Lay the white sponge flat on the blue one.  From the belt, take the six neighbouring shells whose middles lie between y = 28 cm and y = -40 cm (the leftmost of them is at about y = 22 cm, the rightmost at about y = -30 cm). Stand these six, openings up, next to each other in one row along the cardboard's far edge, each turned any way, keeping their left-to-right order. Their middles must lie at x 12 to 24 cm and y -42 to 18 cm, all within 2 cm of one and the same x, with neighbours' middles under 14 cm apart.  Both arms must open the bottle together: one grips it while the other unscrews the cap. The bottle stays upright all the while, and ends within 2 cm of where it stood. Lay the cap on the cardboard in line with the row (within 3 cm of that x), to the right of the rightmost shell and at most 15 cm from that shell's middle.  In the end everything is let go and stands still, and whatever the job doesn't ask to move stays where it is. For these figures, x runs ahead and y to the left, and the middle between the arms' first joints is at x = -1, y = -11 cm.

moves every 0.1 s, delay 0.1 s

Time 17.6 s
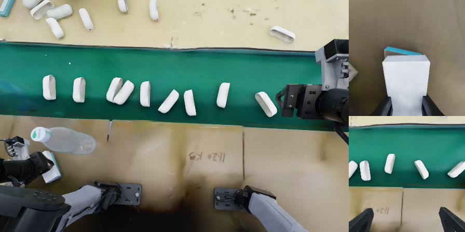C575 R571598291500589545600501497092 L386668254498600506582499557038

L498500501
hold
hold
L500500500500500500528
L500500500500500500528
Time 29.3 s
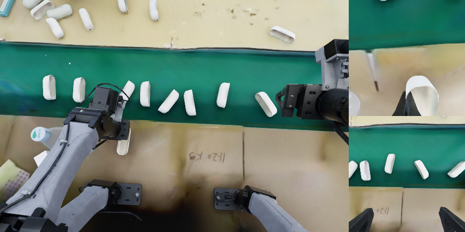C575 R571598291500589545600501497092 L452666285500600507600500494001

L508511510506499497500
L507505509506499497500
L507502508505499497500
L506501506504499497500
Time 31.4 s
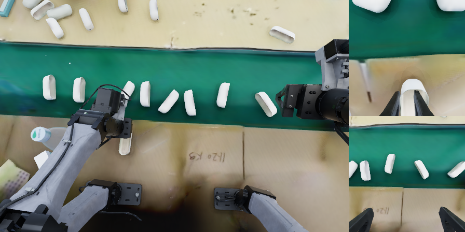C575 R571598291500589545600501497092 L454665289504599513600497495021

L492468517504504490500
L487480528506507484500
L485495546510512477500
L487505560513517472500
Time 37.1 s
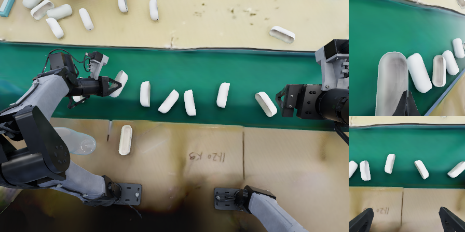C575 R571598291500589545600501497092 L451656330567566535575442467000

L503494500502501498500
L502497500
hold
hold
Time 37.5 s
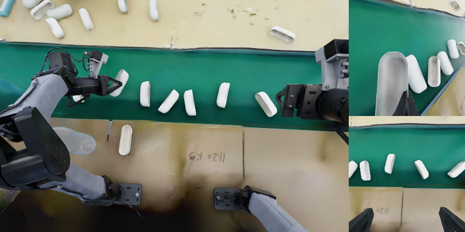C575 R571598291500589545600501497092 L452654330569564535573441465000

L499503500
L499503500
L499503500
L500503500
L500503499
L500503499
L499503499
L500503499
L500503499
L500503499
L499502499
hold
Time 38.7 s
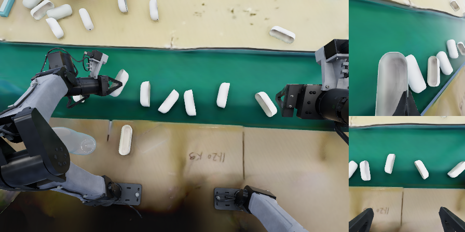C575 R571598291500589545600501497092 L452654329569564535572440465000

hold
L504500494500498504500
L507497488501495508500
L516491473504489519500
L522482466508484528500
L525478461510480535500
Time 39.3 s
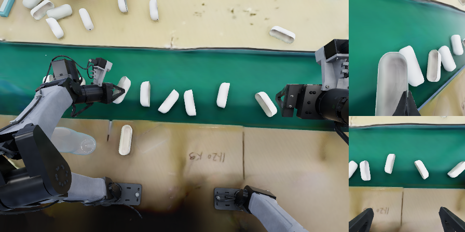C575 R571598291500589545600501497092 L456654320561570537579448468000

L520478465512475538500
L515489464510473534500
L511499460508471530500
L509509455505472522500
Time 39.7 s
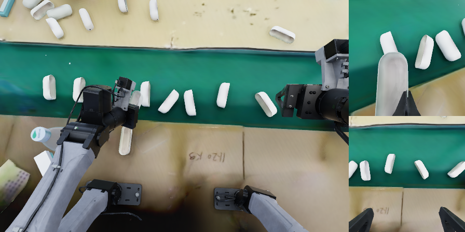C575 R571598291500589545600501497092 L471648302533579551593482468000

L509515449504474518500
L503521454503475514500
L499523461504476511500
L489526480506477508500
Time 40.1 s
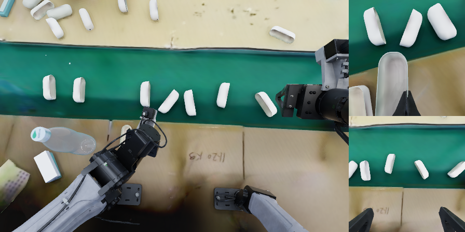C575 R571598291500589545600501497092 L482654283517582554596498473000

L485530495506479506500
L483529505506483504500
L490522511508488501500
L498510513509492499500
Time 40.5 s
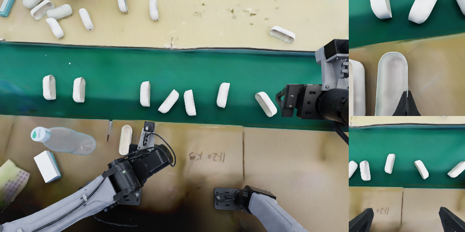C575 R571598291500589545600501497092 L478666276503584554599506486000

L502503514509494498500
L502499512508495499500
L500499509506495500500
L498499508505496501500
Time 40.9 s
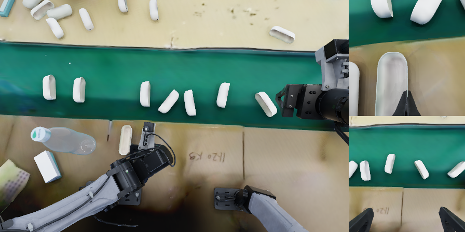C575 R571598291500589545600501497092 L478669278503582557599504489000

L497499507505496501500
L497499507505496502500
L497499506504496502500
L497499505504497502500
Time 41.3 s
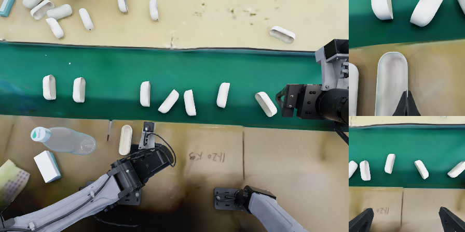C575 R571598291500589545600501497092 L479668279503581558599504490000

L496499503503497501500
L497499502
L498499501
hold
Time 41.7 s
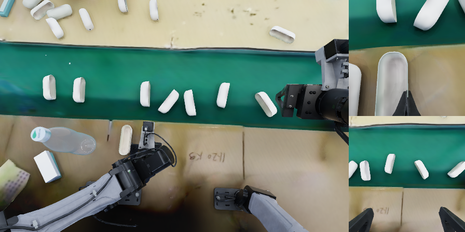C575 R571598291500589545600501497092 L478668280501580561600505493000

hold
hold
hold
L500500500499501500522
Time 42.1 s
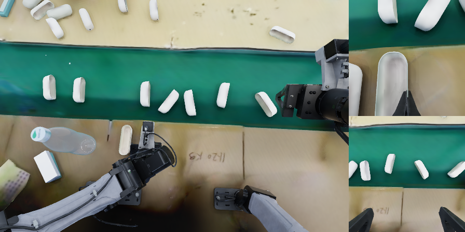C575 R571598291500589545600501497092 L478668280500579561600505493000

L500500500499501501522
L500500500499501500516
hold
hold
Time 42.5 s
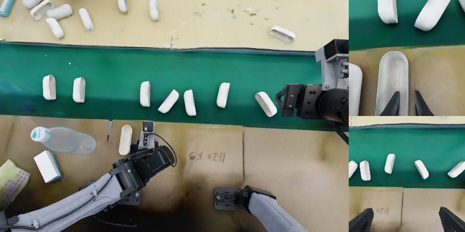C575 R571598291500589545600501497092 L478668280500579561600505493021

hold
L501495499
L501491499
L501478499
L502466500
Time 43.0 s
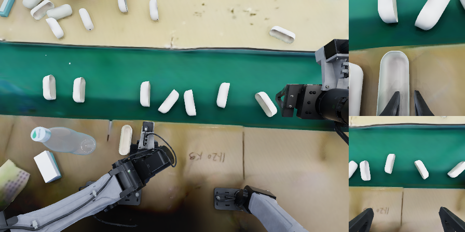C575 R571598291500589545600501497092 L477668280500580561600506492021

L503459507498499501500
L500461511496498504500
L495477526489496512500
L492493539483494518500
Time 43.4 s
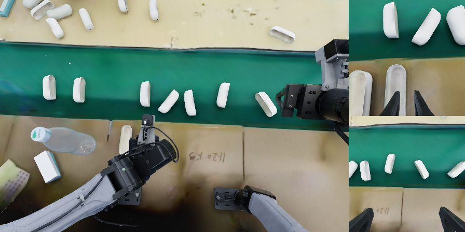C575 R571598291500589545600501497092 L480655284500579561600504495021

L493507554478493523500
L495515561475493524500
L497514565475493524506
L495513566475493524506
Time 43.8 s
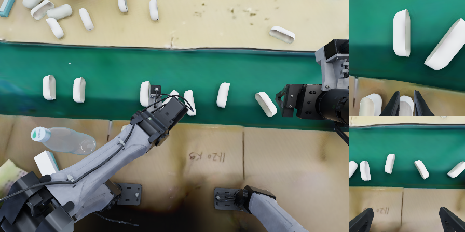C575 R571598291500589545600501497092 L479658304474586543596527504023

L491513558475493525505
L485512549474492526500
L482507528478494523500
L480503512481495520500
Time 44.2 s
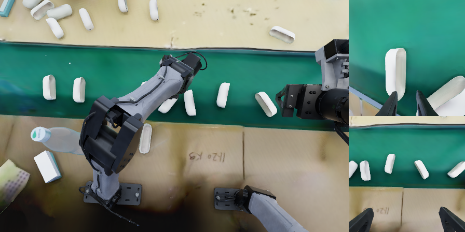C575 R571598291500589545600501497092 L482664329455586524589545506028

L479498492484497516500
L482496488488498512500
L484497486491499509500
L487499489493499507500
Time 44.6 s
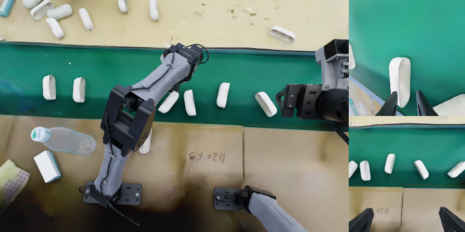C575 R571598291500589545600501497092 L480665332446583515584554502028

L489499492495499506500
L489500493495499506500
L491500495496499505500
L494501496497499503500
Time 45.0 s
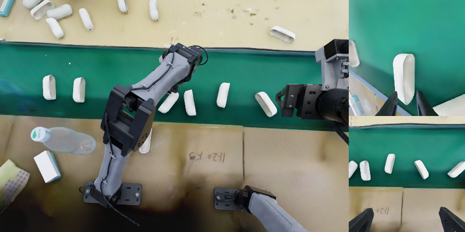C575 R571598291500589545600501497092 L478664330443581512582557501028

L496501498
hold
hold
hold
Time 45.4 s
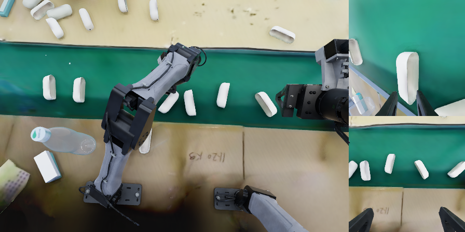C575 R571598291500589545600501497092 L476665329441580510580559500028

hold
L497503499501498500500
L493506497
L487514496501497500500
L482520495
L483521499503498498500
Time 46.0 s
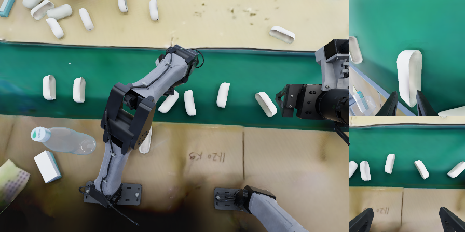C575 R571598291500589545600501497092 L473668327439579507579561500028

L487517504505499497500
L495507508507501496500
L501500509507502496500
L506497509507502495500
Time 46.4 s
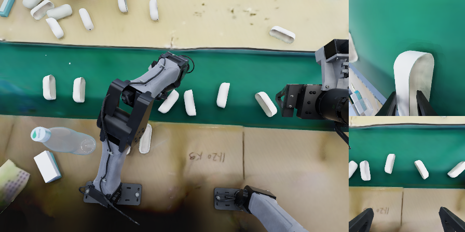C575 R571598291500589545600501497092 L466674326437577503577563501028

L508495509506502494500
L508495508506502494500
L508494507506502495500
L508495507505502495471
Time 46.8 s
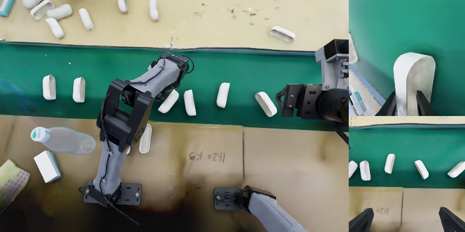C575 R571598291500589545600501497092 L466675326437577504577563502028

L508494507505502495471
L509498506504501494489
L505499501501501497500
L503498499
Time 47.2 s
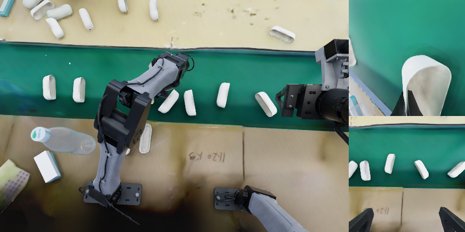C575 R571598291500589545600501497092 L468674328440580509580560503003

L501498498
L500490498
L499482498
L499466498
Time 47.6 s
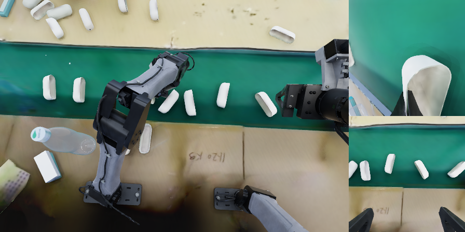C575 R571598291500589545600501497092 L468673328441580509581559504003

L498452498
L498450498
L496455495498500503498
L494471491496500504498
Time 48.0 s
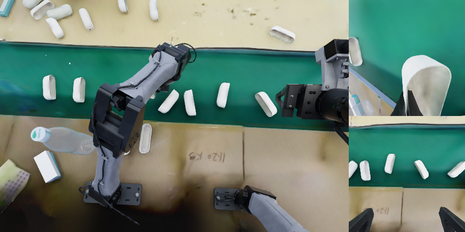C575 R571598291500589545600501497092 L470663331443582512582556506003

L493484490494500504498
L494491492495500504498
L495492494496500503498
L496493496497500503498
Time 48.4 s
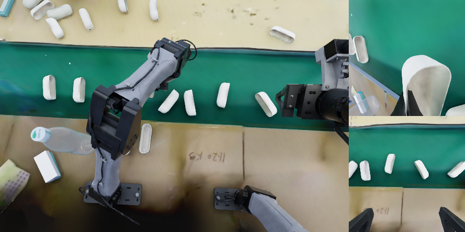C575 R571598291500589545600501497092 L469659329443581510582557505003

L496493496497500503498
L497494497498500503498
L497497497498500503498
L497500498
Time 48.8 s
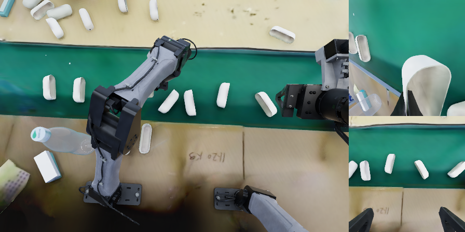C575 R571598291500589545600501497092 L469657329442581509581558504003

L498501500
L499502501
L499502502
L499503502
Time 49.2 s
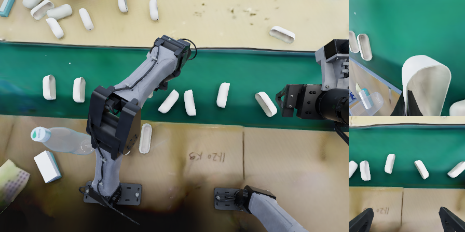C575 R571598291500589545600501497092 L468656328441580508581559503003

L500503501
L500503501
L500504501
L500504500
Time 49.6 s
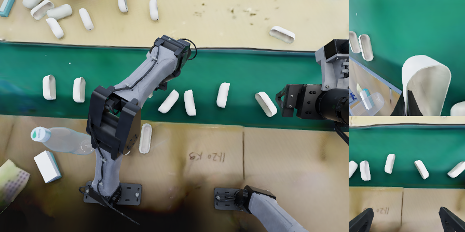C575 R571598291500589545600501497092 L468656328440580509580560503003

L501504500
L501504500
L501504500
L501503500
L501502500
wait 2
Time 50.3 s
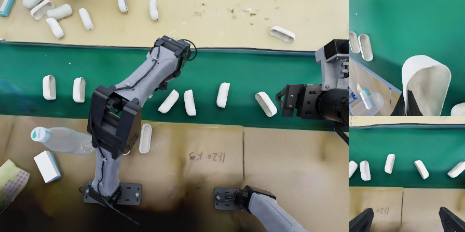C575 R571598291500589545600501497092 L468657328440580508580560503003

hold
L504501492500500495498
L508502483500501491498
L518504460500501480498
L528497444502501468498
L539490435506501458498
L547489435508500453498
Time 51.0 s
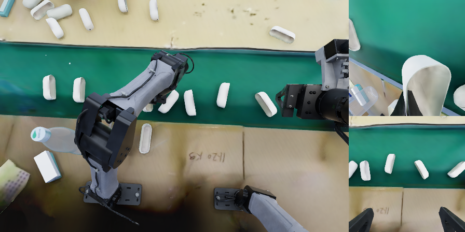C575 R571598291500589545600501497092 L469661313450586503586550500003

L551496434506500451498
L553502433504500450498
L550507441503500454498
L547508449503500457498
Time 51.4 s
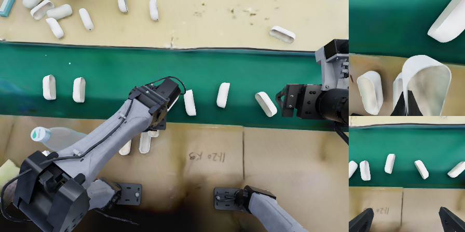C575 R571598291500589545600501497092 L478660288486599505599514500003

L540515472503500467498
L532522487503500475498
L526523501503500482498
L522522505504500486498
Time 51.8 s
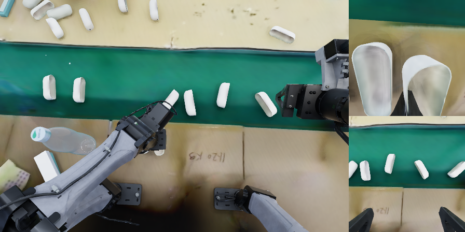C575 R571598291500589545600501497092 L484667276508600503600492502003

L520515507504501488498
L517510506504501490498
L515504504503502491498
L514502504503502491498
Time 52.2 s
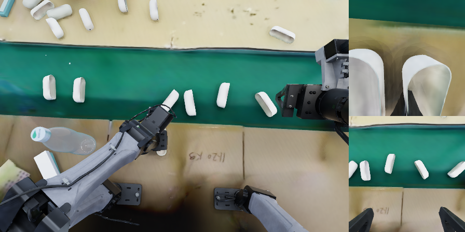C575 R571598291500589545600501497092 L485672276511599504599488502003

L514502504503502491498
L514502504503502491498
L514502504503502491498
L514502504503502491498
L514502504503502491498
L514502504503502491498
L512502503501502489498
L510501503500503488498
L508501502499504486498
L506501501498505485498
L506500501499505487498
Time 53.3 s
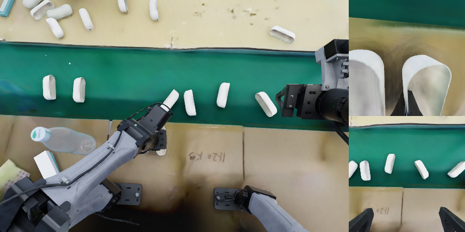C575 R571598291500589545600501497092 L485672276516599501599484504003

L507500501500505490498
L508500501502505492498
L507500501502504493498
L507500500502504493498
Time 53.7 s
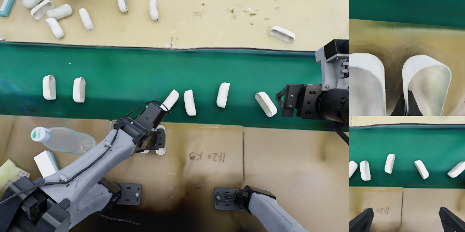C575 R571598291500589545600501497092 L485672276519598499598481503003

L507500500502504493498
L507500500502503493498
L507500500502503494498
L507500500502503494498
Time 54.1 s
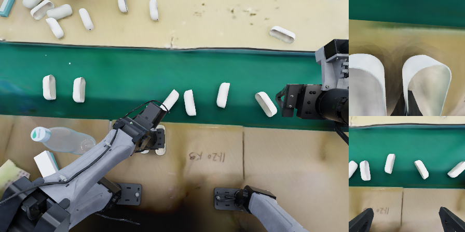C575 R571598291500589545600501497092 L485672276520598499598480502003

L505498500502503494498
L502497500502503494498
L502497500501503494498
L502497500502502495498
L502497500502502495524
L503497500502502496524
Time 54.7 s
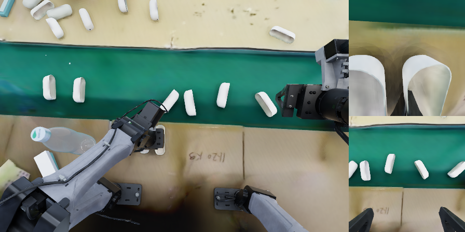C575 R571598291500589545600501497092 L485672276521598499598479501006

L503497500502502496516
L504496501502502495500
L504496501502501496500
L504496502502501496500
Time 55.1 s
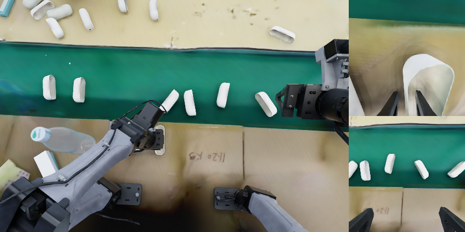C575 R571598291500589545600501497092 L485672276522597498597478500025

L503492502502501497500
L501489501
L498479500
L496469500
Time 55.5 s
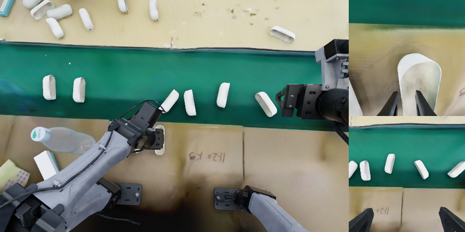C575 R571598291500589545600501497092 L486670277526597501597474499025

L495460505499501500500
L495457509498503499500
L496469521497508497500
L498483530495514494500
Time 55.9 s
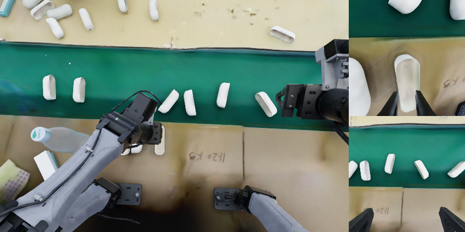C575 R571598291500589545600501497092 L486659282530595504595470497025

L503500545494521491500
L507511554495526487500
L512513561497530484500
L514512563499531482500
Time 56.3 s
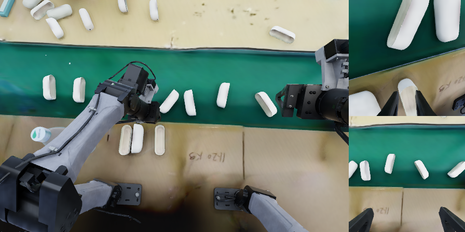C575 R571598291500589545600501497092 L486658299538592496591462484025

L515510559499530482500
L514510550497528482500
L510508529495523486500
L508506513493517489500
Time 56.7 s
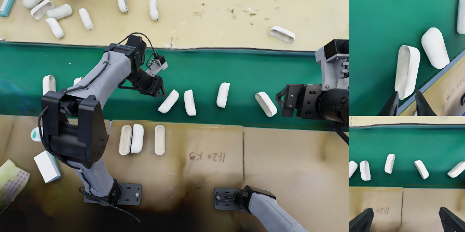C575 R571598291500589545600501497092 L490662322550586488577450460025

L505504494491511493500
L505503489491506496500
L503504487491503498500
L502506489491502499500
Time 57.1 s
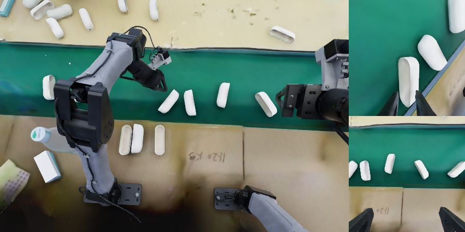C575 R571598291500589545600501497092 L492661325553583482568445451025

L502506491492501499500
L502506492492500499500
L502506492493500499500
L501504494494500499500
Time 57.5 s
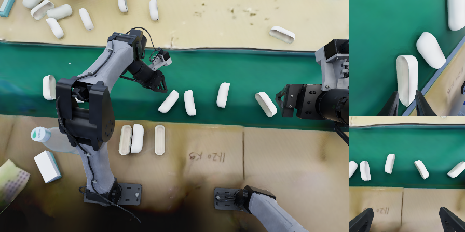C575 R571598291500589545600501497092 L492662324554582479567443452025

L501501496497500500500
hold
hold
hold
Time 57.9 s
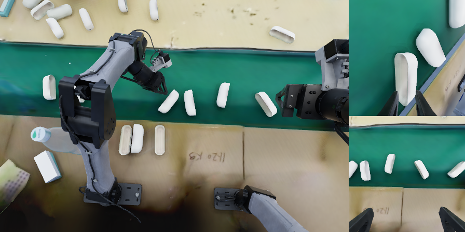C575 R571598291500589545600501497092 L492663323554581476567441455025

hold
L503502497
L505505493500501500500
L509513489
L513519487
L516520490503501500500
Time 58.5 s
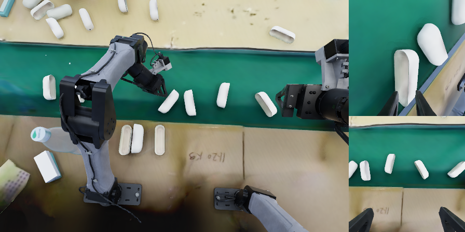C575 R571598291500589545600501497092 L492666320553580473567440457025

L518516496505500499500
L514507503507499499500
L509502507507498499500
L504501509508499501500
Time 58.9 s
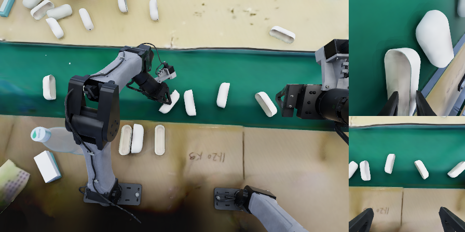C575 R571598291500589545600501497092 L496671315554578469566438458025

L501500510508499502500
L500500510508499502500
L500500510508499502500
L500500510507500502475
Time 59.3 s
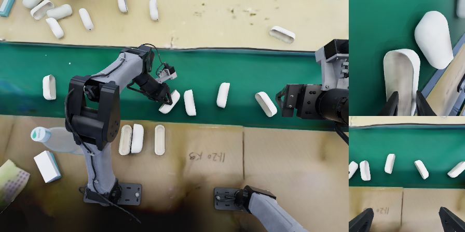C575 R571598291500589545600501497092 L497671315555578470566437458025

L499499509507500502474
L497503508505500503490
L496504504502500502500
L497503503
